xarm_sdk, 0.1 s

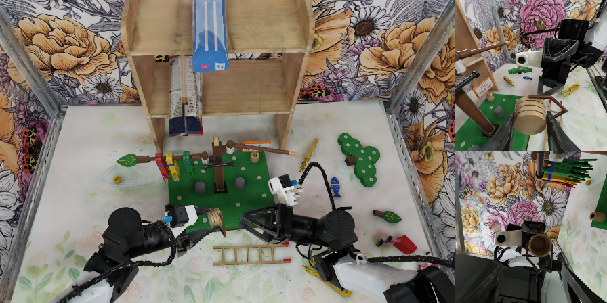R 257 -39 219, 17 98 9, 16 6 -98, 72. L 260 41 213, 33 -94 -10, -94 -31 -12, 36. Camera -8 14 926, 53 -2 -85, -2 -100 1
right.set_servo_cartesian([256.9, -38.6, 219.4, -84.8, -8.6, -10.5])
right.set_gripper_position(651)
left.set_servo_cartesian([260.2, 41.3, 213.4, -130.1, -80.8, -121.0])
left.set_gripper_position(332)

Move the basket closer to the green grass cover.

right.set_servo_cartesian([256.7, -38.5, 219.2, -84.8, -8.6, -10.5])
left.set_servo_cartesian([263.7, 41.0, 225.6, -109.5, -80.7, -140.3])
left.set_gripper_position(294)
